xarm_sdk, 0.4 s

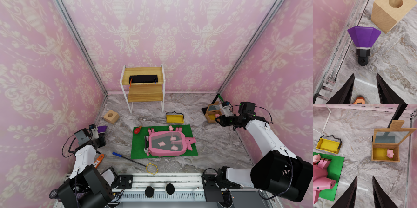R 333 -361 161, 56 19 -81, 21 -97 -8, 34. L 226 449 67, 52 18 -83, 33 -94 0, 49. Camera -51 64 797, 63 0 -77, 0 -100 0
right.set_servo_cartesian([333.4, -360.9, 160.5, -174.1, -35.6, 9.0])
right.set_gripper_position(310)
left.set_servo_cartesian([225.9, 448.9, 67.0, 180.0, -33.4, 19.5])
left.set_gripper_position(441)

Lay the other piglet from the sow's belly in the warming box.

right.set_servo_cartesian([328.9, -310.3, 156.6, -172.4, -25.3, 6.6])
right.set_gripper_position(376)
left.set_servo_cartesian([225.9, 448.9, 67.0, 180.0, -33.6, 19.5])
left.set_gripper_position(446)
